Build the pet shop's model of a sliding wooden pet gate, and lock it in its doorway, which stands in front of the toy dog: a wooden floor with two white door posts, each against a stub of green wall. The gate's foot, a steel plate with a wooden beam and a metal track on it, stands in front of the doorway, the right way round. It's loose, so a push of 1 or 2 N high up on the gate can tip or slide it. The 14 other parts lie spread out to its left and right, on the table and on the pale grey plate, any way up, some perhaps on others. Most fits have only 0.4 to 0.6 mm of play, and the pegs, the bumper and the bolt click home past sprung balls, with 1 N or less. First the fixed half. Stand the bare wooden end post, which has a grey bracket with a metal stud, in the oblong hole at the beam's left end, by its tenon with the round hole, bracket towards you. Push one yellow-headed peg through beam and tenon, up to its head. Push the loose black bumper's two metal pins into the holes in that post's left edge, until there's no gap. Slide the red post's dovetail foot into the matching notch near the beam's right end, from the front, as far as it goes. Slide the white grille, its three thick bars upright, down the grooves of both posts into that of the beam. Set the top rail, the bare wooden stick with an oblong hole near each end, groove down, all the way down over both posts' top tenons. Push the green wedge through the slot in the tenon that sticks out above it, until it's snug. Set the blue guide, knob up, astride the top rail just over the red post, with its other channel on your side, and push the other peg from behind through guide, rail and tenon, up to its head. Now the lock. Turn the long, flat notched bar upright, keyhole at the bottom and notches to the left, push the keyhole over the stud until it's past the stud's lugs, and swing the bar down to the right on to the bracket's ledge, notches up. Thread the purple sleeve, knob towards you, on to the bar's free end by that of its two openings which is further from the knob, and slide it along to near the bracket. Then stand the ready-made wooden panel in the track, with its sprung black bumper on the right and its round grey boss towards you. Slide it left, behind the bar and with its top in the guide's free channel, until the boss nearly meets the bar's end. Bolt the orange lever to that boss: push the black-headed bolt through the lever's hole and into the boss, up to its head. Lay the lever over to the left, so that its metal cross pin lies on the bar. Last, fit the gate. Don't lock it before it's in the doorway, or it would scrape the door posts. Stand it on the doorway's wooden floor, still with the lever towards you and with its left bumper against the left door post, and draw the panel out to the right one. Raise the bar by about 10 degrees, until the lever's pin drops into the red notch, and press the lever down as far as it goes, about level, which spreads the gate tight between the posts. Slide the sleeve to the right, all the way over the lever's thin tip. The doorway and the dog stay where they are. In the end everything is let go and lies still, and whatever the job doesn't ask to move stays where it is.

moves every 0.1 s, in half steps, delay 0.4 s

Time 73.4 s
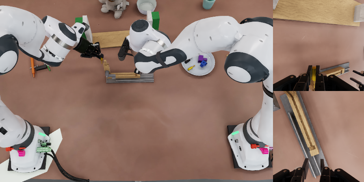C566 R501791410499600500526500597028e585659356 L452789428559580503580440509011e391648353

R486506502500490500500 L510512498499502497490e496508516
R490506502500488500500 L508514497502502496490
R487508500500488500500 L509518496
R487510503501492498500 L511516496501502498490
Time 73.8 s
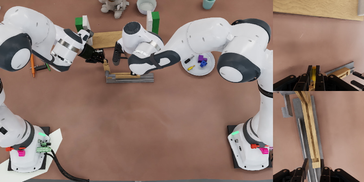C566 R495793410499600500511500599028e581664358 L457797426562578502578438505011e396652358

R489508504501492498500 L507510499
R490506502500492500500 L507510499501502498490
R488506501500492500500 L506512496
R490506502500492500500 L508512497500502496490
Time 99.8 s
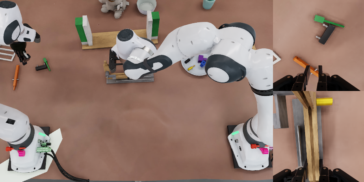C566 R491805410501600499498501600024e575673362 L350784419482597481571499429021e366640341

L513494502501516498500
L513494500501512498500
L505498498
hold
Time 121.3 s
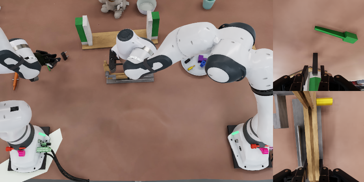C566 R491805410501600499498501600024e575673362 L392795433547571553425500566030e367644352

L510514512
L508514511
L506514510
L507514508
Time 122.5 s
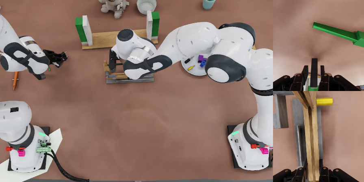C566 R491805410501600499498501600024e575673362 L396801438547571552425501566030e367648362

L500502500500500500483
L500502500500500500486
L500502500500500500486
L500502500500500500486
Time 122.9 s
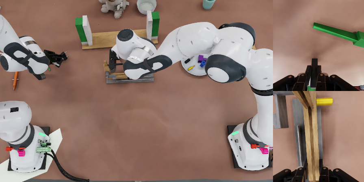C566 R491805410501600499498501600024e575673362 L396801437547571552425501566014e367648362

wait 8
R500500500500500500514
R500500500500500500505
R500500500500500500505
hold
hold
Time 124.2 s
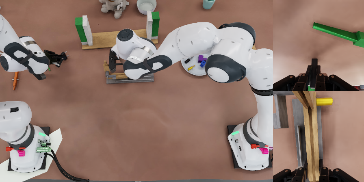C566 R491805410501600499498501600024e575673362 L396801438547571552425500566014e367648362

hold
hold
hold
hold
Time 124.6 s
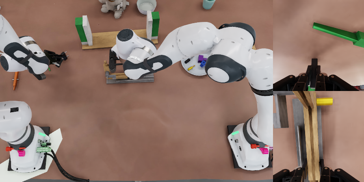C566 R491805410501600499498501600028e575672362 L396801438547571553425500566014e367648361

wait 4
R500480500 L500488500
R500460500 L500476500
R500440500 L513458493500506500490
R503436499 L527448482500512500490
R495436497501510498500 L541464472498516499490
R487432495501522498500 L547482470500520500490
R487446495500520500500 L537496476500516500490
R486450497500524500500 L537492476500516500490
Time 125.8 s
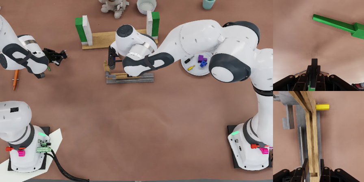C566 R490795411500600500498500600028e578668360 L398795437549571551428500569014e368646357

R482448500500532500500 L547488470500522500490
R473436495501536498500 L560486461501526498490
R474438494501536498500 L557488464500524500490
R477450497501536498500 L554490464500524500490
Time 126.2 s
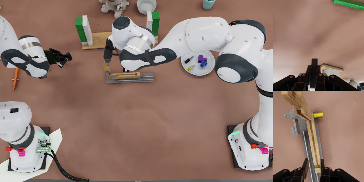C566 R487784410500600500515500599028e580665358 L406794432554571544437500578014e371644353

R476454499500536500500 L557488466500524500490
R474452498500536500500 L556486465500524500490
R474454498501538498500 L555488463500524500490
R474456498501538498500 L555488463498524499490
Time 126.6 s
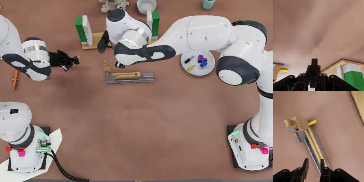C566 R482772410500600501541499591028e579664356 L419792424562571533453500588014e373643351

R472456497501536498500 L554488464500524500490
R474458498500536500500 L556488465500524500490
R474458498500536500500 L557488466500524500490
R474460498500536500500 L556490465499524502490
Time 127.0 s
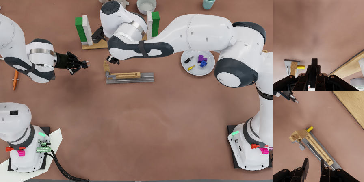C566 R476762409500600501564499577028e578665355 L431791417567571522469500595014e376643349

R474462498499536497500 L552492468499524502490
R474468498499536497500 L530494481499514502490
R471472499500538500500 L506498496
R472484497500538500500 L494498504
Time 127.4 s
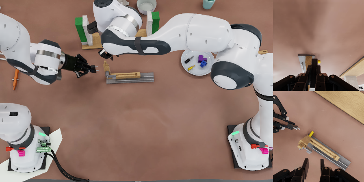C566 R471753409500600502582499557028e575667354 L443789410570571510487499599014e378643348

R475490496500536500500
R474512498500536500500
R471526499500536500500
R480544499499524497500
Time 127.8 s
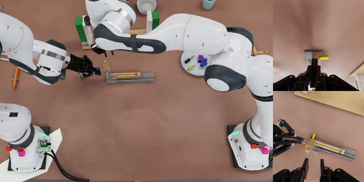C566 R465748408500600501595499532028e571672355 L447789407570571505493500600014e379643348

R488546501501510498500
R497540501500506500500
R500516500
R501514498
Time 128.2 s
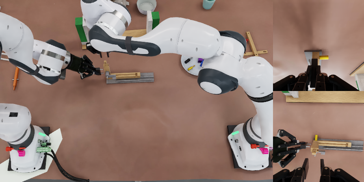C566 R460753408501600501600499509028e568677355 L447789407570571505493500600014e379643348

R501516498
R501522498
R498518499
R500512500
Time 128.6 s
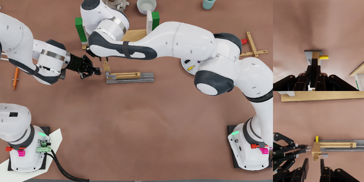C566 R460759408501600501600499506028e566680355 L447788407570571505493500600014e379643348

R501512498
R501514498
R498514499
R498506499
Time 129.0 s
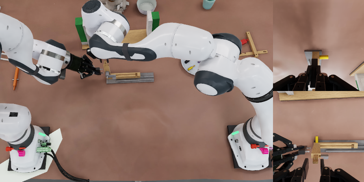C566 R460763408501600501600499506028e566680355 L447788407570571505493500600014e379643348

hold
hold
hold
hold
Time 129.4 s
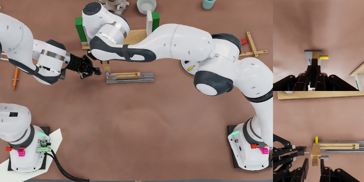C566 R460766408501600501600499506028e566680356 L447788407570571505493500600014e379643348

hold
R504514502500502500508
R505528503497504501508
R504534502499502502506
R499526502
R498518499
R500516500
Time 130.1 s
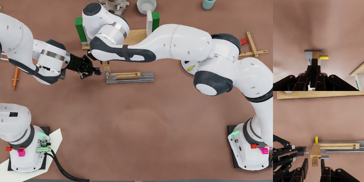C566 R461768408501600500600499505036e566681356 L447788407570571505493500600014e379643348

R499514502
R499514502
R499514502
R499516502
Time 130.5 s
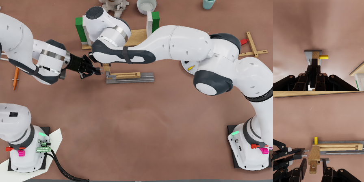C566 R461772408501600500600499505036e566681356 L447788407570571505493500600014e379643348

R499510502
hold
hold
hold
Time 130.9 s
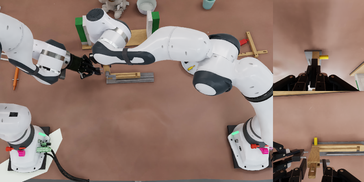C566 R461775408501600500600499505036e565682356 L447788407570571505493500600014e379643348

R500500500500500500464
R500500500500500500464
R500500500500500500466
R500500500500500500474
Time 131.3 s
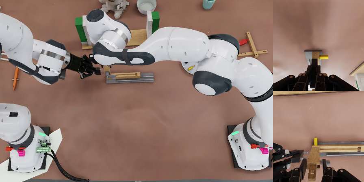C566 R461775408500600500600500505036e565682356 L447788407570571505493500600014e379643348

R500500500500502500474
R500500500500502500474
hold
hold
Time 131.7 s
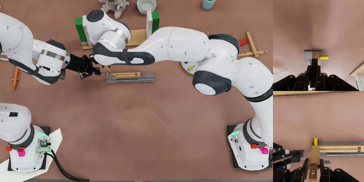C566 R461775408500600500600500505027e565682356 L447788407570571505493500600014e379643348

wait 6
L504500500500502500490
L508500502498504499490
L510500503
L511502505498504499490
L510504503
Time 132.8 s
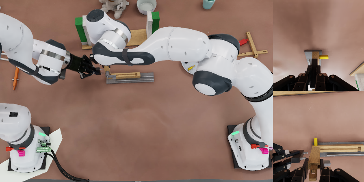C566 R461775408500600500600500504027e565682356 L447788407570571505494500600014e379643348

L510504503
L508504502
L510502503
L507502504
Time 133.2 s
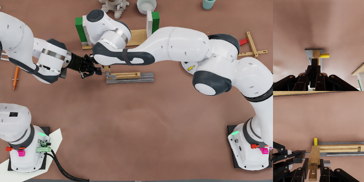C566 R461775408500600500600500504027e565682356 L449788407571571502496501600014e379643349

L508502502
L504502500
L504502500
L504502500
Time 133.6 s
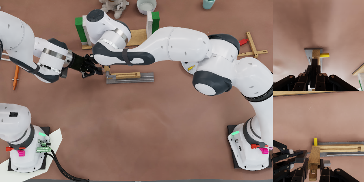C566 R461775408500600500600500504027e565682356 L450788408571571502497501600014e379643349

L504502500
L504502500
hold
hold
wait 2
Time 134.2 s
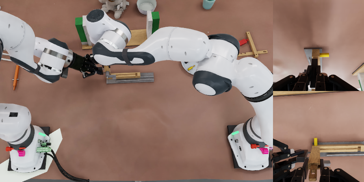C566 R461775408500600500600500504027e565682356 L450788408571571502496501600014e379644350

L503500499
L507500499
L511500501
L511502501
L511500501
L509500500
L509500500
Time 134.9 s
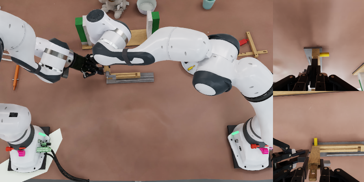C566 R461775408500600500600500504027e565682356 L451788408571571502496501600014e380644350

L509502500
L509500500
L509500500
L507500499
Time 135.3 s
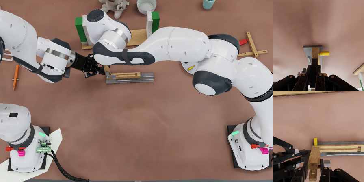C566 R461775408500600500600500504027e565682356 L453788408571571502496500600014e380644351

L507500499
L507500499
L507500499
L507500499
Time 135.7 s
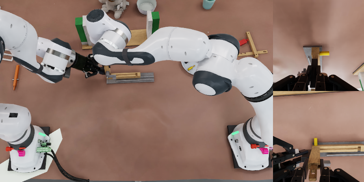C566 R461775408501600500600499504027e565682356 L453788408570571502496500600014e380644351

L507500499
L507500499
L507500499
L507500499
L507500499
L507500499
R498500499500500500514 L507500499500500500514
R498500499500500500510 L507500499500500500510
R498500499500500500510 L507500499500500500510
R504502500 L503500504
R505502503 L497500505
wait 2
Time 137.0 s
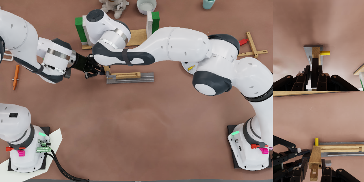C566 R460775408500600500600500504035e565682356 L454788407570571502497501600022e380644351

hold
hold
hold
hold
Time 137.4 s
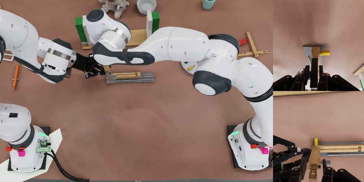C566 R461775408500600500600500504036e565682356 L454789408570571502496500600024e380644350

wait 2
R500480500 L483484498
R500460500 L467470499
R503446499 L455454495
R503448499 L459454493
R501454498 L461462498502510505500
R501452498 L460468504506520510500
R513450502497502501500 L463478511509526513500
